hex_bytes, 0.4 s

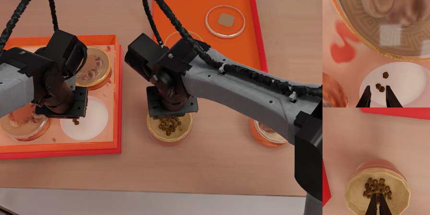R 19 657 272, -3 99 10, 99 2 12, 7. L -210 665 276, -3 99 14, 100 4 -4, 24. Camera 725, 0 92 39, 100 0 0

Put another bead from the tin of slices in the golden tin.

8068027F98088087FDFFF80380B7F37F380F803BA6
